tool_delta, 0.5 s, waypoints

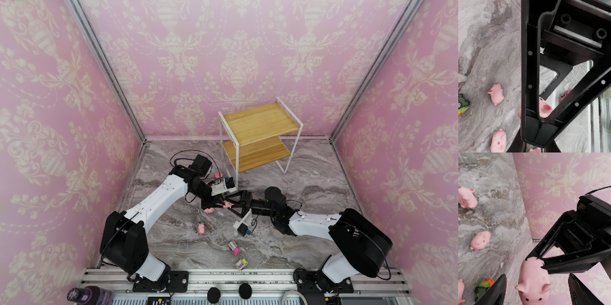R -3 739 345, -96 19 23, -16 -98 14, 66. L -32 742 344, 62 78 -9, 11 -20 -97, 15. Camera 906, -1 77 63, 100 1 0

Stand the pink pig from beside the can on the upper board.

R499496501501500501459 L500500500500500500485
